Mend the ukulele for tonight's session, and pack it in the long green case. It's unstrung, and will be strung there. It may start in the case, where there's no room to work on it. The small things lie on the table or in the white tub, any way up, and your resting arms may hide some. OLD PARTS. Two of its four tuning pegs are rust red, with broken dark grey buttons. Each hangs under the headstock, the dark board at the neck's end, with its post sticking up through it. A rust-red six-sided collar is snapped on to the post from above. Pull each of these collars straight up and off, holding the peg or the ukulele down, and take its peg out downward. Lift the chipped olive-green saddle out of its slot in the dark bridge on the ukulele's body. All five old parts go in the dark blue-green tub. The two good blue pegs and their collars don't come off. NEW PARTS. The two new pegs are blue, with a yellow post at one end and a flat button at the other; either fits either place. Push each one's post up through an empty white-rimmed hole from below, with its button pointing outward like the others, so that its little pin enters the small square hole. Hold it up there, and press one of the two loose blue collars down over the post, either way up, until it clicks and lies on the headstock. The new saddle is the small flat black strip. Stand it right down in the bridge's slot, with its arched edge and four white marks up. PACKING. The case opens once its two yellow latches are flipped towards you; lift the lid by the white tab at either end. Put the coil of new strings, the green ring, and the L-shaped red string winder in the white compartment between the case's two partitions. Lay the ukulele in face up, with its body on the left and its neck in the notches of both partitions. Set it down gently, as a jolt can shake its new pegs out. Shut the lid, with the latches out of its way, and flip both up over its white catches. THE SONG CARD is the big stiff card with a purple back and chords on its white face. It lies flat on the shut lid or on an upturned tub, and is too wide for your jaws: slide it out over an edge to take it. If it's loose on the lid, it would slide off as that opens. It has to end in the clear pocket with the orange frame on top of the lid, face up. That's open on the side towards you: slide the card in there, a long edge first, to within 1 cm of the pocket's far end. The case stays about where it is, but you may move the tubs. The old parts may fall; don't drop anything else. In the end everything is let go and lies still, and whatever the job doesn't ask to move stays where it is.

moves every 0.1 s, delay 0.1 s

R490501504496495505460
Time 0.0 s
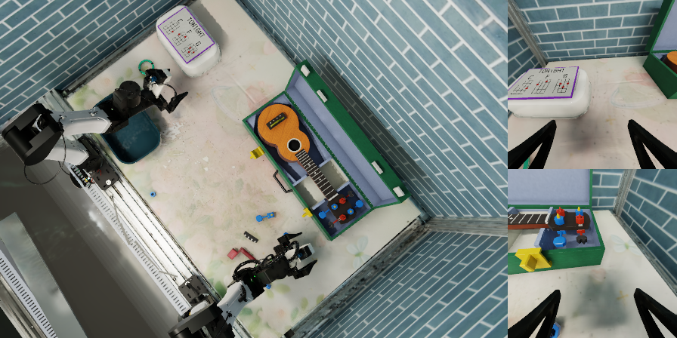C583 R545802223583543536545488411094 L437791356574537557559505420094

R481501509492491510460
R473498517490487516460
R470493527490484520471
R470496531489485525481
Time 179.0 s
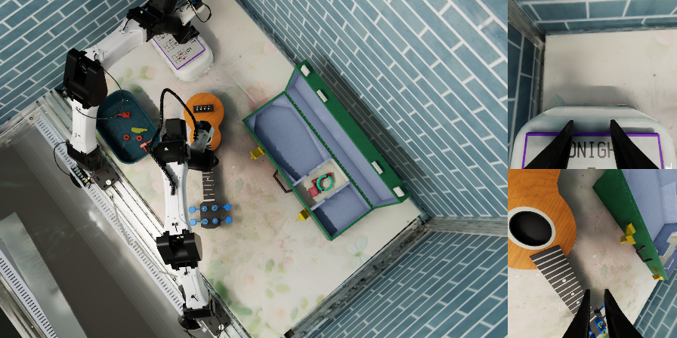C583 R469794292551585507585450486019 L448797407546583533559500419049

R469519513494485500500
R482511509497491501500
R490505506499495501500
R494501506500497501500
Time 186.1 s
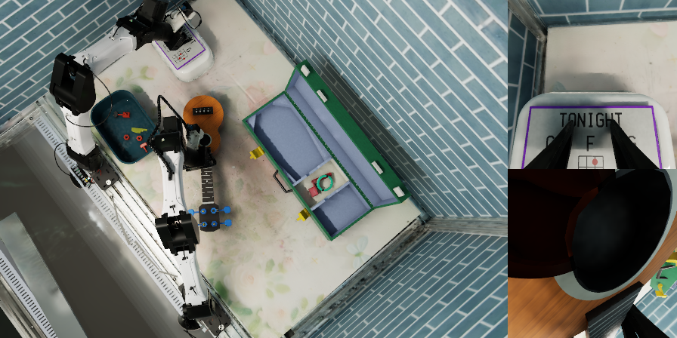C583 R465809292549587496587452513047 L442797402547581534559500419049

R503473510511501498490 L491505495
R503475510511501498490 L491505495
R503477511511501498490 L493505497
R503477511511501498490 L495505499
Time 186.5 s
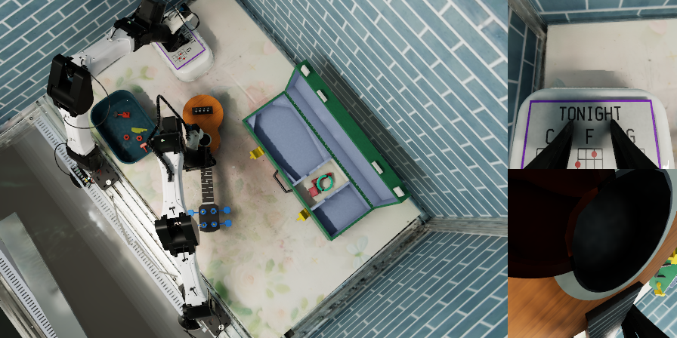C583 R465808292549587496587452513047 L440797400547581534559500419049

R503477512511501498490 L496505499
R503478512510501498490 L497505499
R503484510508501498490 L497505499
R504492506504501498490 L497505499
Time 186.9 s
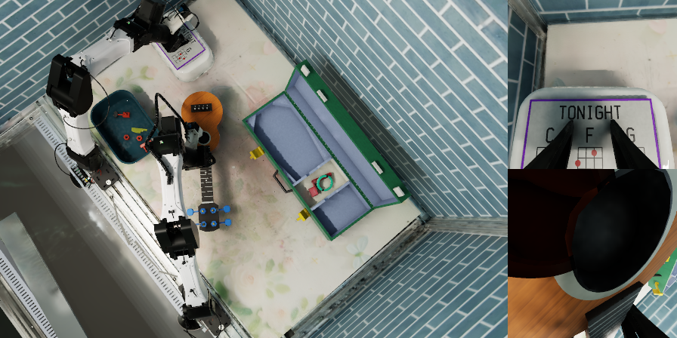C583 R465803293549587501587452510047 L440797400547581534559500419049

R503499504 L497504500
R502501502 L497505499
R501501502 L497504499
R501502502 L497504499
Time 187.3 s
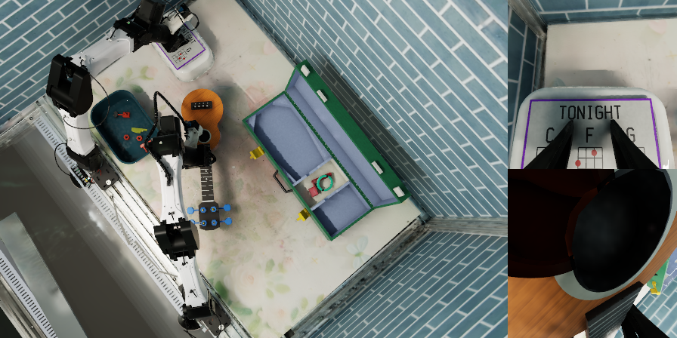C583 R465802294550587503586450508047 L440797400547581534558500419049

R500502501 L497504499
R500504500 L497504499
R500506498 L497504499
R500506498 L498504499
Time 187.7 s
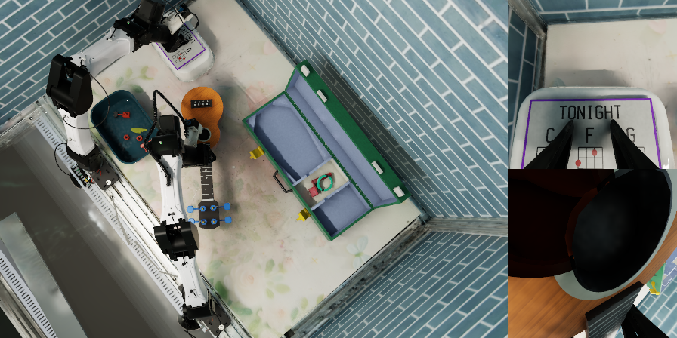C583 R465801295550587505586450507047 L440797400548581534558500419049

R500506498 L498504499
R500506499 L498504499
R500507499 L498504499
R500506499 L498504499
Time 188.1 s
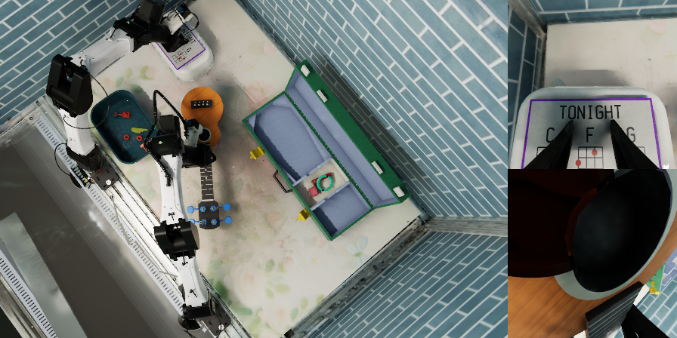C583 R465801295550587504586450507047 L440797400548581534558500419049

R500504499 L499503499
L499504499
L499503499
L499503499
L499503499
L499503499
L499503499
R508494500500498500490 L501497501500503502460
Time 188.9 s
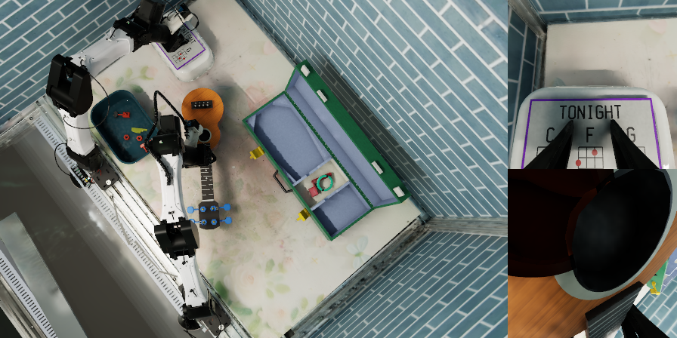C583 R465802295550586503586450508047 L440797400548581534558500419049

R517488501500495500490 L503490502501506504460
R528479503500492500490 L507490504504515507470
R536468505501490500490 L515489507509524508490
R541455507503488500490 L518489510513531509500
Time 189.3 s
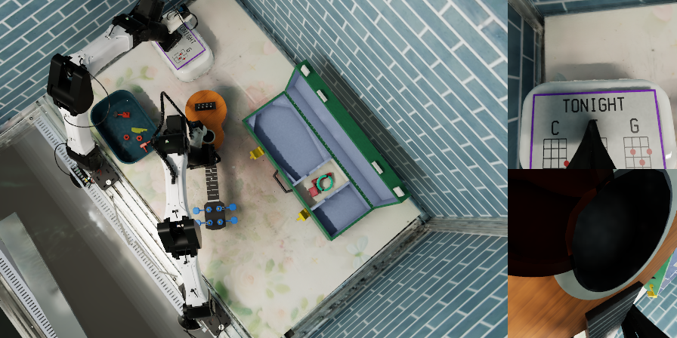C583 R470804294550587501586450513047 L437797400543585530554503416000

R541448507504487500490 L520489510516536510500
R542447507505486500490 L521489511517539510500
R542449507505485499490 L522489511518540510500
R544452508505485499490 L523489511518541511500
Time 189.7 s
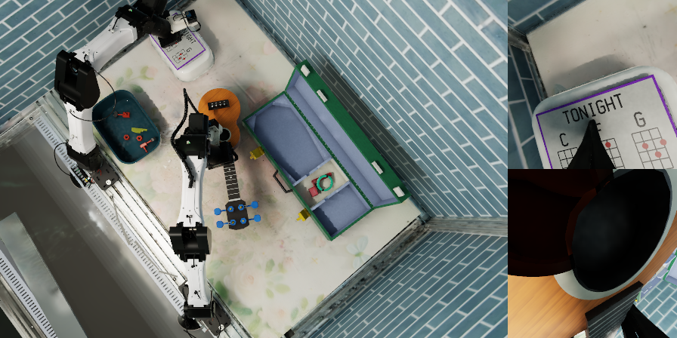C583 R485796295549587503585451521047 L438797401539589524524515404000

R546454508506486500490 L523489510518541511500
R547457508506487500490 L523490511518542511500
R547459507507488500490 L524490509518542511500
R546462506507489501490 L525490508518542511500
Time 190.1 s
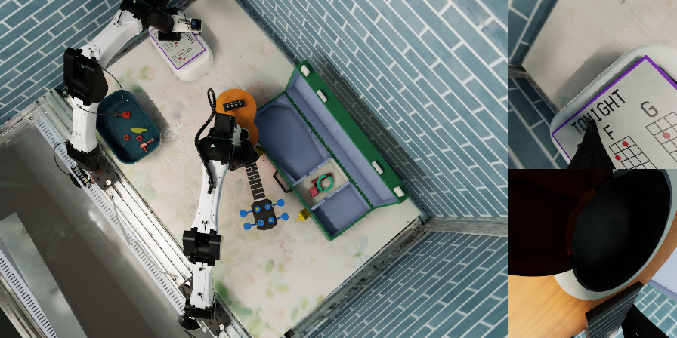C583 R502790294550587505582451530047 L439797404534592519485526404000

R544465507508488501490 L525490507518542511500
R543468507508488502490 L524490507517541510500
R542473508508488502490 L524490507517540509500
R541476509508487502490 L522490506515534507500
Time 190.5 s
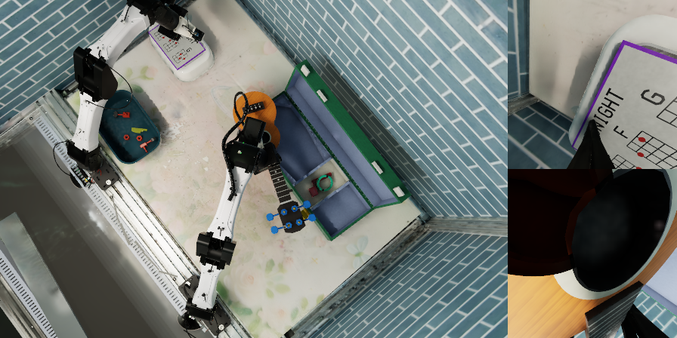C583 R520786291549587506580452536047 L442797406528594517447530421000

R541483511508487501490 L522489506513529505500
R538493512507486502490 L521489505510520502500
R537501513506485502490 L520489504508513498500
R533507516507485502490 L519489503507508496500
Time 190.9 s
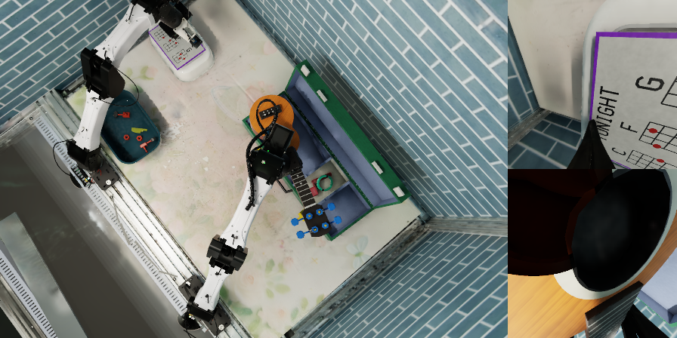C583 R535783288549587510578452540047 L442797407523596517427529438000

R531510518507484501490 L519489503506506495500
R525513521508485501490 L519492503506505495500
R521516522507485501490 L519495503505504495500
R513518523506486501490 L519498503505503494500
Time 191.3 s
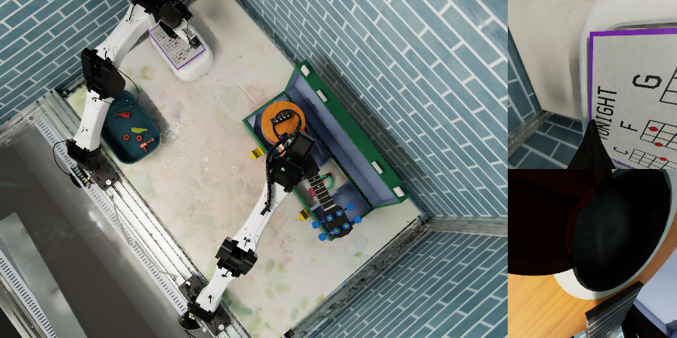C583 R546786286548587513574452547047 L442798407523596517425529441000

R508518524506486502490 L518501502504503494500
R503511523507489502490 L517501502504502495500
R500504522508491502490 L517500502504502495500
R499499520508493501490 L517500502503502495500
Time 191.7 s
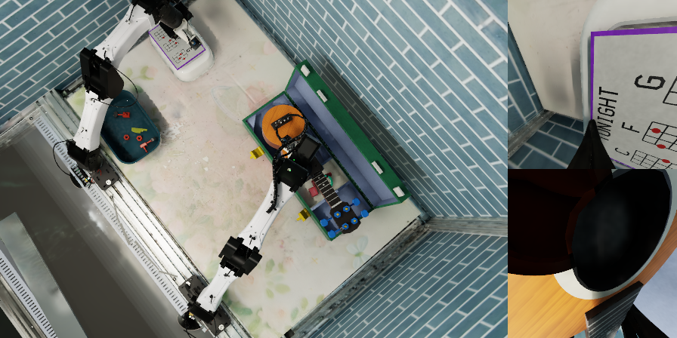C583 R549792288546588515570454554047 L443798407524595519425530442000

R499498519508495501490 L517500501503502495500
R498498517508495502490 L517500501503503496500
R499497517508496502490 L517501501503503496500
R498497515507496502490 L517501501502502496500
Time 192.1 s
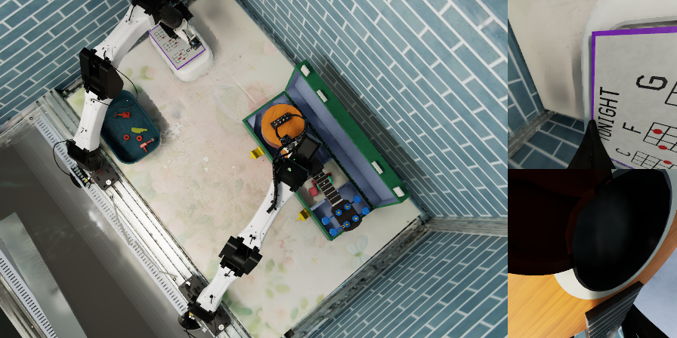C583 R549792289546587518569453555047 L443798407524595519425531442000

R498498511505497501490 L516500501502502496500
R499498507504499500490 L516500501502502496500
R500499504 L515501501502502496500
L511501502501501496500
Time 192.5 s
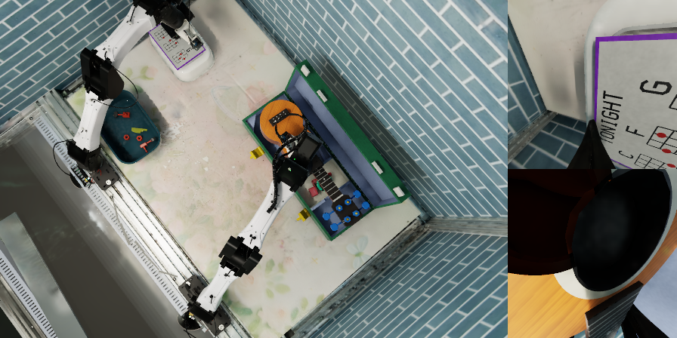C583 R549793293544587523568451554047 L445798407525595520424532443000

R500496499 L506499503501500497500
R500496499 L501497503
R500496499 L499496503
R500497499 L499496502
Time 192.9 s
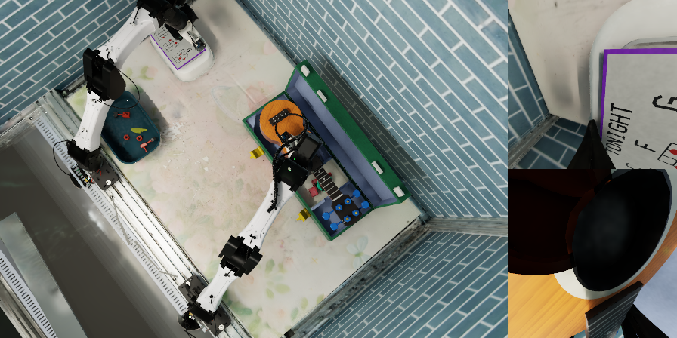C583 R549793293544587524568451554047 L447799407527594520424534445000

R500497499 L499495501
R500497499 L499495501
R500496499 L499495501
R501496499 L499495500
R500496499 L500496500
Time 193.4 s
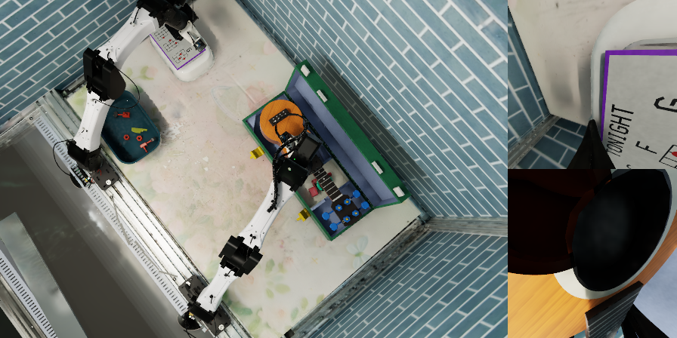C583 R549793293544587523568451554047 L448799407528594520424534445000

R500496500 L500496500
R500496500 L500496500
R500496500 L500496500
R500496500 L499496500
R500496500 L499496500
R499499502501499499490 L498495499
R499501504502498499490 L496494498
R499501504502498499490 L494493496
R500497504502498498490 L492493495
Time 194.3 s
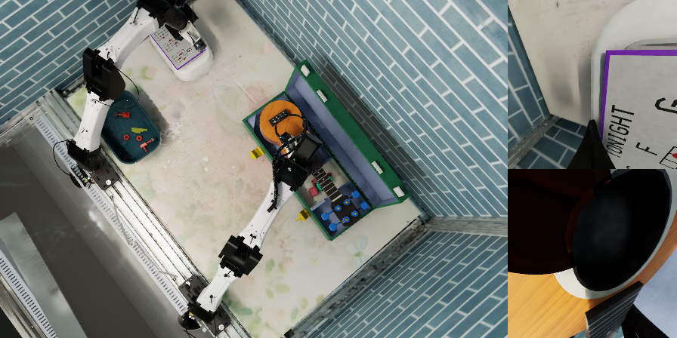C583 R549795292544587523569451554047 L447799407528594520424535444000

R501499504502498498490 L491493495
R501503504502498498490 L491494495
R500508503 L492494497
R500511504 L494495499
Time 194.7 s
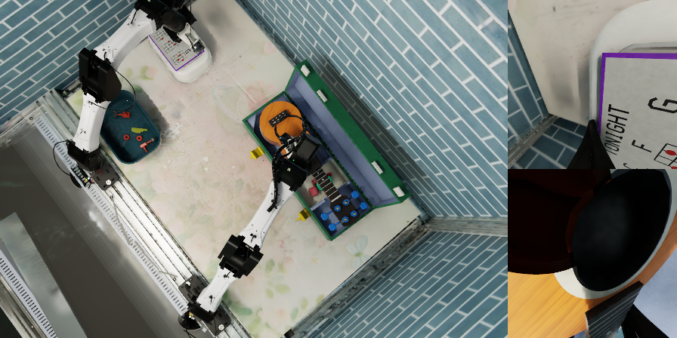C583 R549797292544587523568451554047 L446799405528594520424535444000

R501511504 L495495501
R502508505503498498490 L496496501
R502503505503498498490 L496495501
R501501505503498498490 L496496501
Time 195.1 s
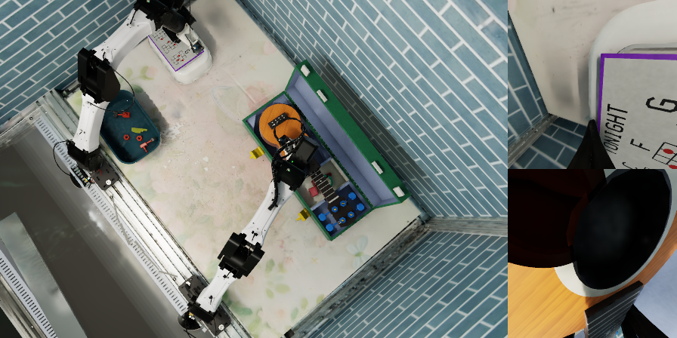C583 R548803292543587523569452554046 L446799404528594520425535444000

R502499505502498498490 L496496501
R502498504502499498490 L496496501
R502500504 L498496501
R501502503 L500497500
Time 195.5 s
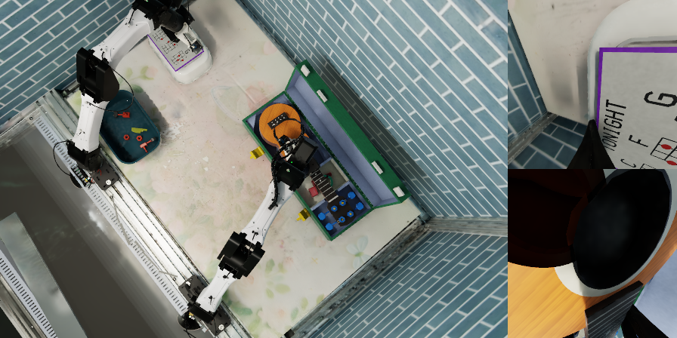C583 R548804293544587524568450554046 L444798405528594520425535444000

R500505502 L501498499
R500506502 L501498499
R500504501 L501498499
L501499499
